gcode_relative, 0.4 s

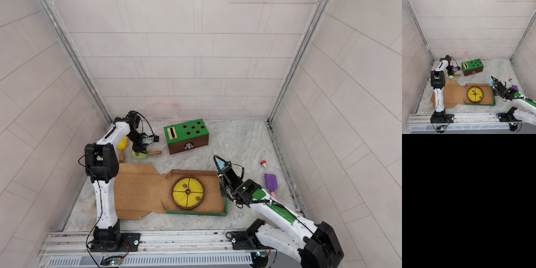R 218 -200 98, 52 4 -86, -12 99 -3, 23. L 470 253 60, 9 -22 -97, 99 6 8, 55. Camera -122 -58 893, 64 -2 -77, -2 -100 1

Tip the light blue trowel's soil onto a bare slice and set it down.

T1 G91 G1 X-53.2 Y66.9 Z-0.9 A-0.5 B-0.2 C-1.5 S0.0
T2 G91 G1 X-0.6 Y0.0 Z0.4 A0.0 B-0.1 C-0.2 S56.4
